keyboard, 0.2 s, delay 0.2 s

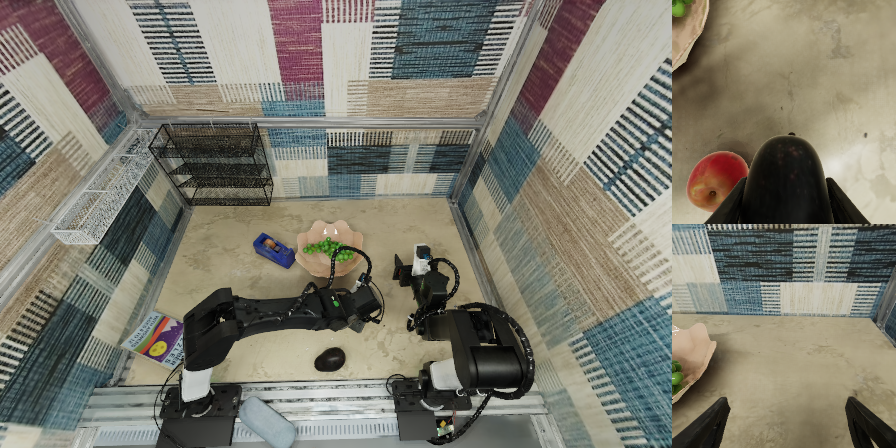R 223 761 488, -9 18 98, 100 3 9, 83. L 42 816 336, 23 87 44, 86 4 -51, 52. Camera 895, -1 77 64, 100 1 0

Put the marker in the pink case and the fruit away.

R> a14 f6 s9 k5 q1 l1 x1 L> a18 r17 w7 i1 q1 x6
